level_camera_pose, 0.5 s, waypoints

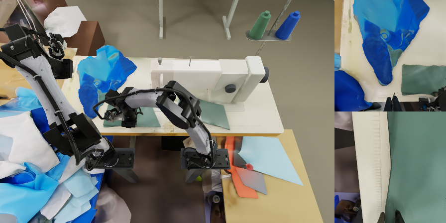R -177 819 364, -13 99 -3, -1 3 100, 10. L -370 533 452, 1 85 52, 100 -1 0, 0. Camera 1077, 1 88 47, 100 -1 0
R456705341487599497499503600010 L408633363501585552600499500000

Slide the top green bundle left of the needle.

R453704341485599499498501600000
